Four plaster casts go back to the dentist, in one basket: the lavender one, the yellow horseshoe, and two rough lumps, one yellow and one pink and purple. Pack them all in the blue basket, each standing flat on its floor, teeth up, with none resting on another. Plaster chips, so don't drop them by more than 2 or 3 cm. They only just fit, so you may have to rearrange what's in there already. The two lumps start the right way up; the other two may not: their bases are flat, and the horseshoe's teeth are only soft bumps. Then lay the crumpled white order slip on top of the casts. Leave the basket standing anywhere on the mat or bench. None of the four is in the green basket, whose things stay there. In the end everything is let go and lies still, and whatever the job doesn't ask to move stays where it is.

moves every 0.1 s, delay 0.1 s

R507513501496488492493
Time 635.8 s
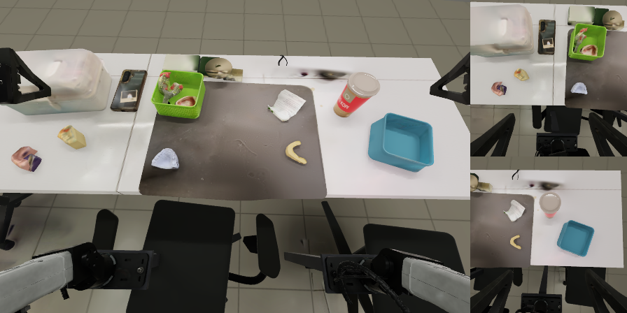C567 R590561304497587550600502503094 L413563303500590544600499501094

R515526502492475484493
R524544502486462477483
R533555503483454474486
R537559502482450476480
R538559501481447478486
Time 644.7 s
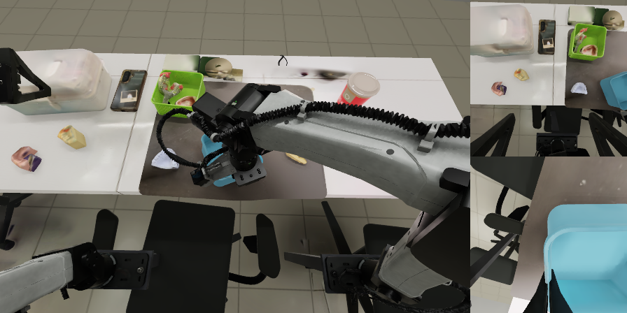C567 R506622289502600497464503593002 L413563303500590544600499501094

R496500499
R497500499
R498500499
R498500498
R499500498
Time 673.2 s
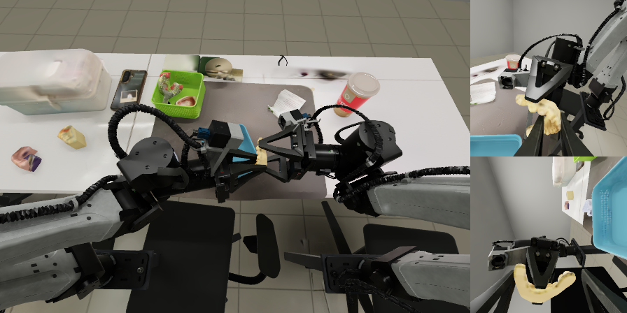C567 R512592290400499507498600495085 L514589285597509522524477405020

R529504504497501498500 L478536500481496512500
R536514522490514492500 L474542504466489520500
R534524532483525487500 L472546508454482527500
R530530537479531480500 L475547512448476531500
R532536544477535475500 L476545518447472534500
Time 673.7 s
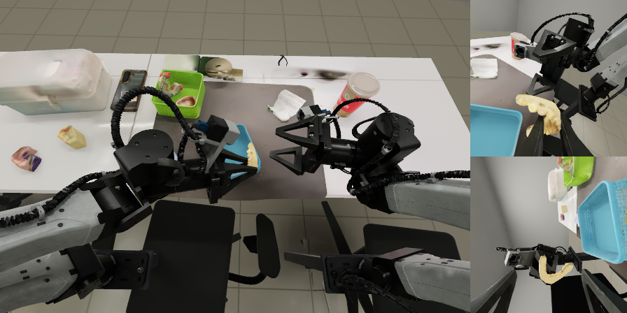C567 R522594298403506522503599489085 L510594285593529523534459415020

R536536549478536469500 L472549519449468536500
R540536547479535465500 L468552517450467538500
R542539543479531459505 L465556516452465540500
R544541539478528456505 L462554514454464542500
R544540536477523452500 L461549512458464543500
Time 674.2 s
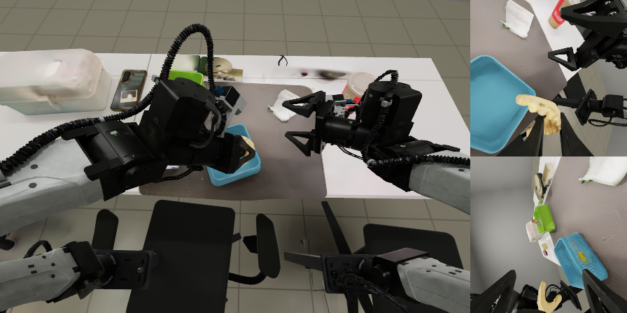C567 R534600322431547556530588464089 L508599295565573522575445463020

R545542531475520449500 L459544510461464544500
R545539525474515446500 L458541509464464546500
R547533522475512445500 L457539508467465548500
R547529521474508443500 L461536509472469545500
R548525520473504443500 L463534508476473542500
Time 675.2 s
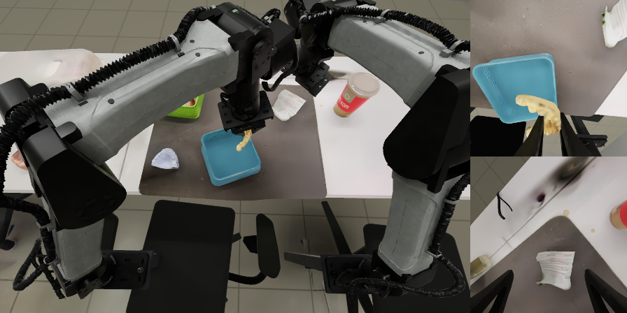C567 R548614360517591538575513436093 L508606310510599502597490524020

R512507488492501490500 L476521495494495513500
R511505486493501492500 L477521495494496513500
R509504487493501493500 L477521495494496513500
R508504488494501493500 L477521495494496513500
R508504488494501494500 L477521494494496513500
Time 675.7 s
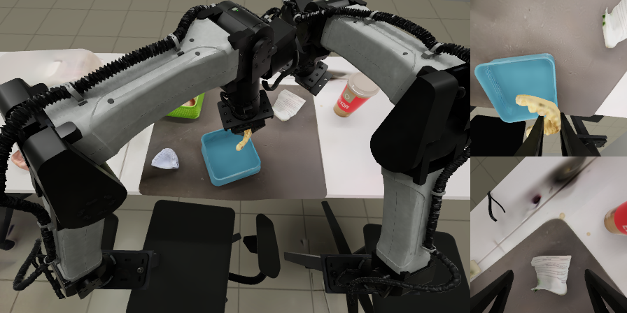C567 R550614360522591535576506436093 L507606310509600502597491524020

R507506488494501494500 L479520494494496512500
R505506491495501496500 L483517494495497510500
R503504495497501498500 L489512494496499507500
R502501498 L494505496498500504500
L498501498
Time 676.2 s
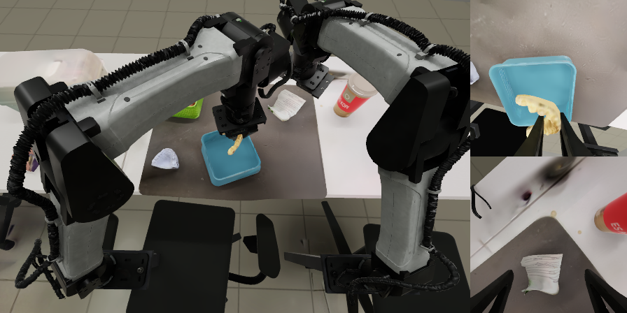C567 R552616357527592530576499435093 L502611309499600498596502528020

R500498501
R500498501
R500498501
R500498501
R500498501
R500498501
R500498501
R499498501
R499498501
R499498501
R500498501
R499498501
hold
R499498501
L499507501501501497500
L497514503503501496500
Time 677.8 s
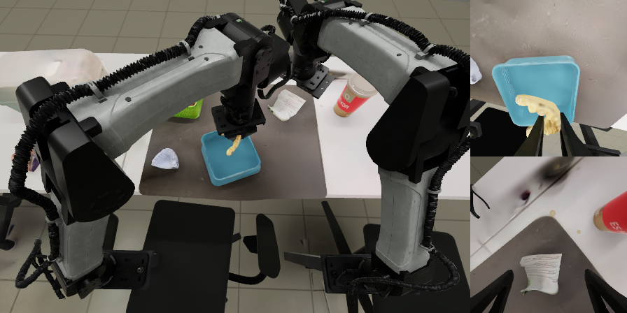C567 R552617357527592529576498435093 L501611309497600497596504528020

L493517503504501495500
L493505508507501491500
L495496513509501489500
L497495516510501489500
L499500517509502490500
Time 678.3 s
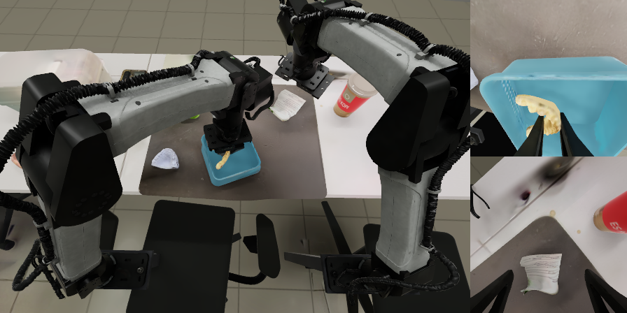C567 R552617357527592530576498435093 L494625305492599492595510528020

L498505516508502491500
L498508515507502492500
L498508515507501492500
L499503512507501493500
L497502509505501494500
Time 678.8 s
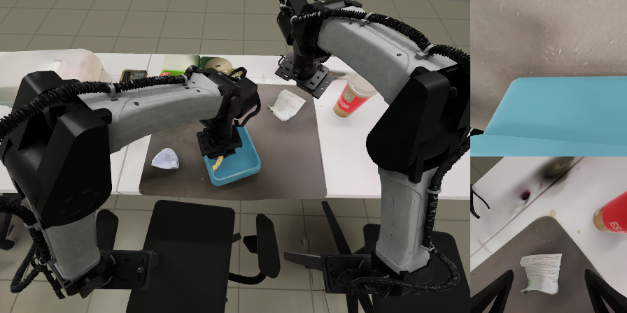C567 R552617357527592530576498435093 L489633305494600493596508528020

L497501509504501495500
L497501508503501496500
L498501508502500497500
L499501507502500497500
L499501507502500497500
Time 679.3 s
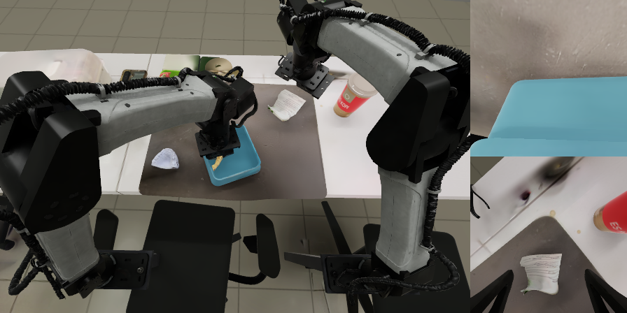C567 R552616357527592530576499435093 L489633306496600495596505528020

L499501507502500497500
L499501507502500497500
L499501507502500497500
L498498507502500497500
L498496508502500497500
L498496508502500497500
L499496509502500497500
L499496508502500497500
L499496508502500497500
L500496508502500497500
L500496508502500497500
L500496507502500497500
L500496507502500497500
L501496506502500497500
L501496506502500497500
L502497505502501498500
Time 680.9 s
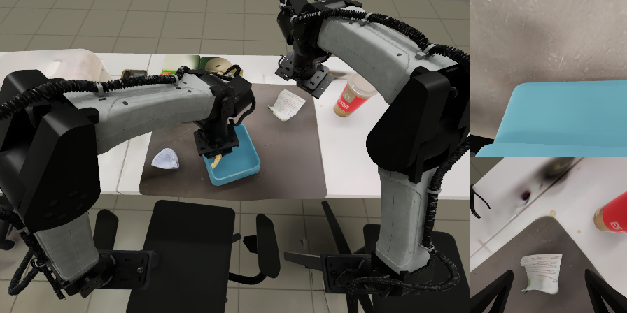C567 R552616357527592530576499435093 L488633307497600495596504528020

L503497503
L503497502
L503497501
L503497501
L503497501
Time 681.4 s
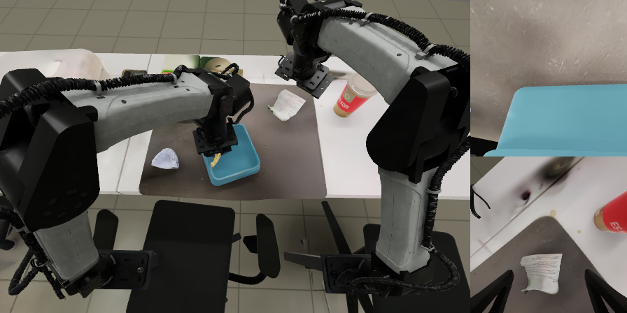C567 R552616357527592530576499435093 L487633308497600496596504528020

L503497501
L503497501
L502497500
L502497500
L502497500
L501498499
L500498498
L500498499
L499498499
L499498499
L499499499
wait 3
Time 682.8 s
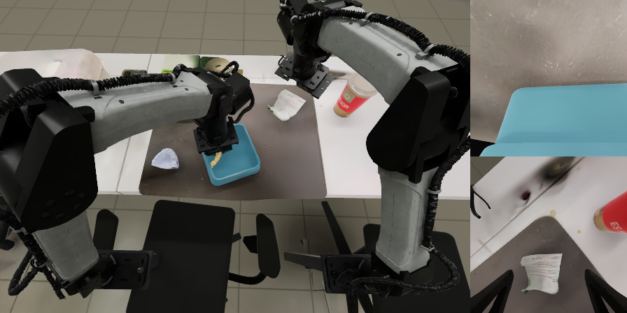C567 R552616357527592530576499435093 L488632309499600497596502527020

L499500499499499500514
L500499499499499500506
L500500498
hold
hold
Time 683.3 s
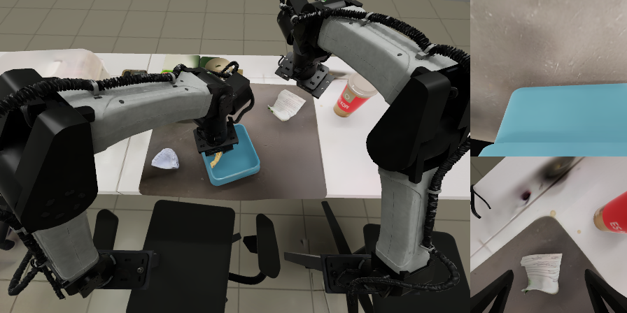C567 R552616357527592530576499435093 L488632309498600497596502527026

hold
hold
hold
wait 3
L496484496498500502500
L492469491496500503500
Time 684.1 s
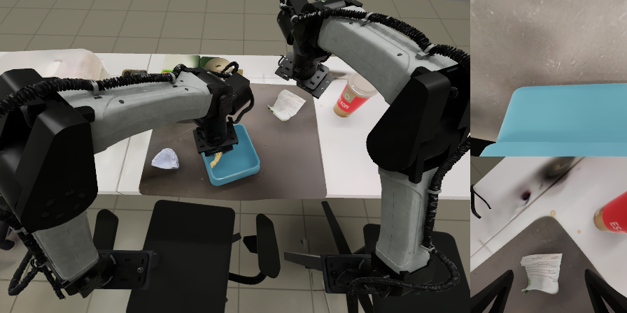C567 R552616357527592530576499435093 L488632308498600496596503528026

L496454496498502502500
L500445501501504499500
L495453503507514496510
L486465502510524494510
L469478498515535494523
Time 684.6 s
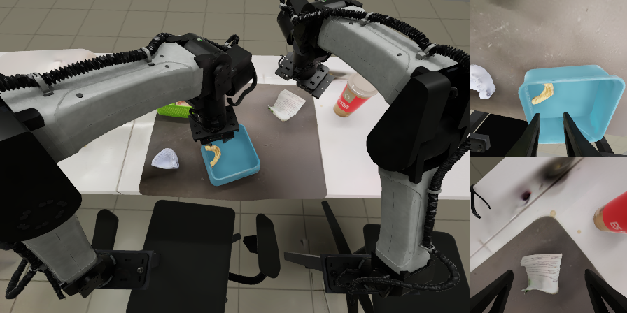C567 R552616357527592530576499435093 L488615308501600500597499523033

L458488500520542492517
L453501503524545494526
L455506508529547495518
L459516508530545498526
L459524506531543500517
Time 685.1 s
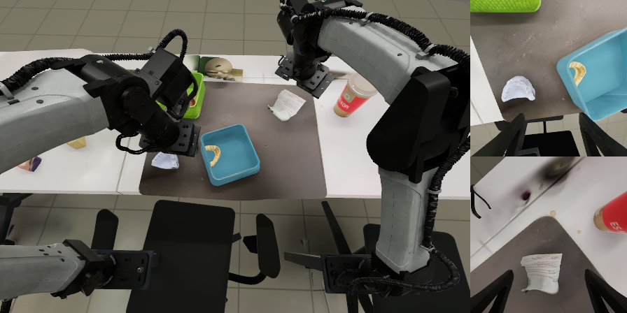C567 R552616357527592530576499435093 L463613301511598517597493475078

L466523504524532501517
L473519503518522500509
L490507512513514499500
L499503514510510498500
L506500515508507498500
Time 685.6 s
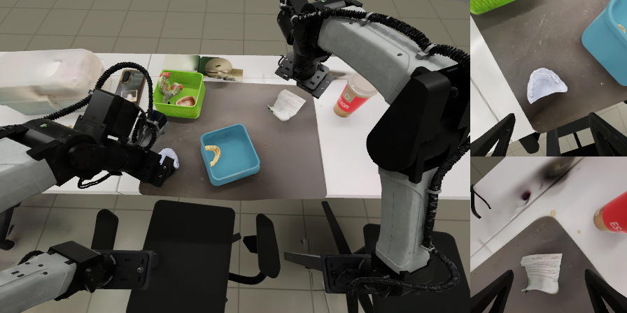C567 R552616357527592530576499435093 L451620296515595527589500454094

L506501513507505498500
L504501511506504498500
L504502511505504499500
L503501510504503499500
L503500509504501499500
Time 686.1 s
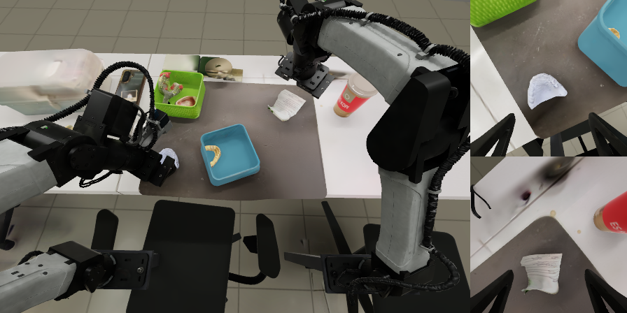C567 R552616357527592530576499435093 L452620298517594530586501450094

L502501506
L501502502
L500502500
L499503499
L499503499
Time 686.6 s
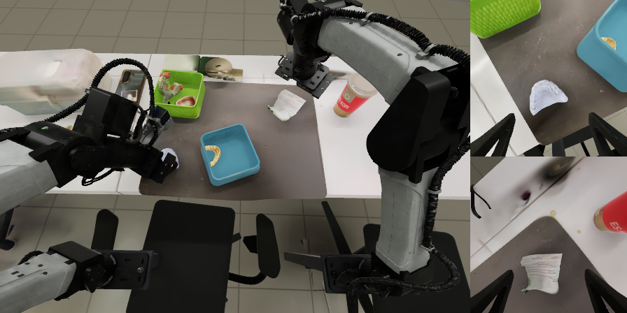C567 R552616357527592530576499435093 L452619300519592534586502449094

L499503499
L499502499
hold
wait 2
L500512507500499500500
L500523514502497499500
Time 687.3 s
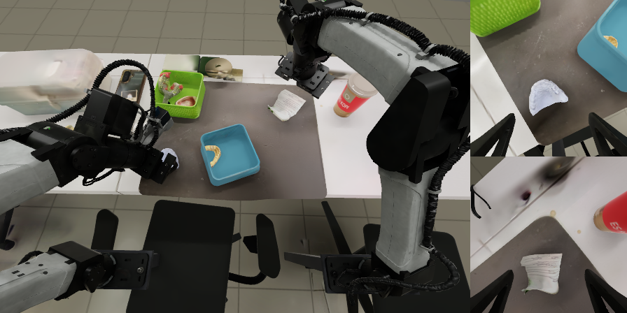C567 R552616357527592530576499435093 L452620300518593533586501449094

L501530514502498499500
L503527511503499499500
L505518511504499498500
L506514511505500498500
L504508507503500499500
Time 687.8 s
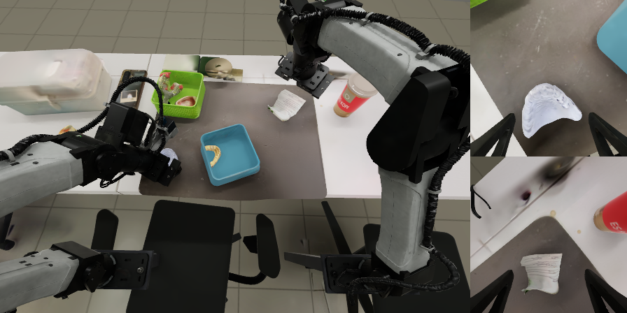C567 R552616357527592530576499435093 L452632301517593531587501450094

L503504503
L502500502501500499495
L502499501501500499495
L502499501501500500491
L502499501501500500491
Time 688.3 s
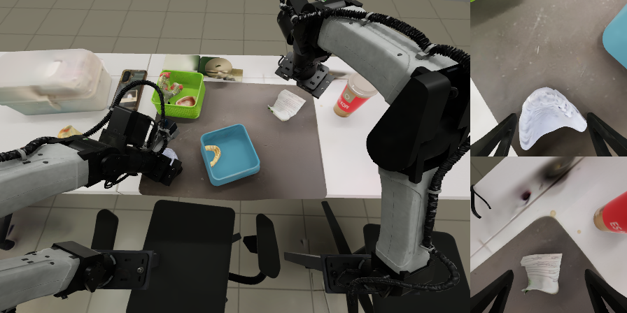C567 R552616357527592530576499435093 L452634302517593532587501450088

L502499501501500500491
L502499501501500500491
L501499501500499500491
L501499500500499500491
L500499500500499500491
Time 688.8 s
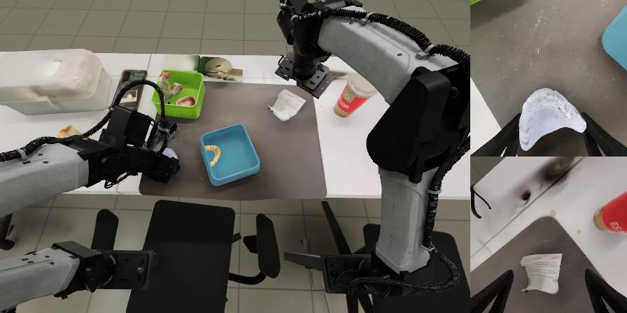C567 R552616357527592530576499435093 L452634302518593533587501450070

L500499501500499500491
L500499501500499500495
L500500500500499500495
L500499501500500500495
L500500500500500500506
